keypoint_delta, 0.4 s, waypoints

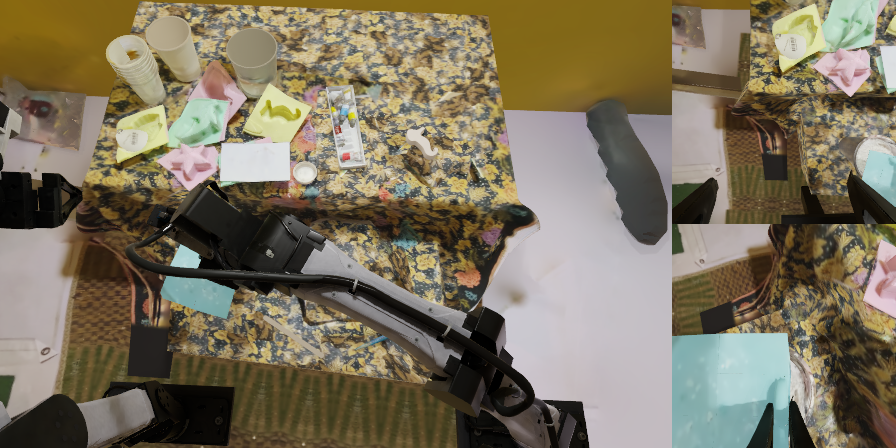R -192 636 192, -53 81 25, 34 -7 94, 9. L -394 509 229, 4 88 46, 100 -2 -5, 92. Camera 816, 0 94 35, 100 0 0

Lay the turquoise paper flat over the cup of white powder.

R504523537506502503499504486 L501500499498501501497499500
